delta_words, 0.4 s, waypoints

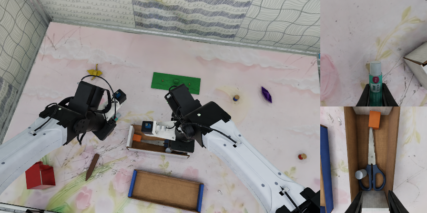R 51 683 155, -22 97 4, 11 -2 99, 39. L -161 715 215, 23 94 26, 73 1 -68, 18. Camera 767, 1 94 35, 100 -1 0

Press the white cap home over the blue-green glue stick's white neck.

R right 4 up 2 near 6 tipnear 2 tipright 1 open 1 L down 1 near 2 tipnear 1 close 5
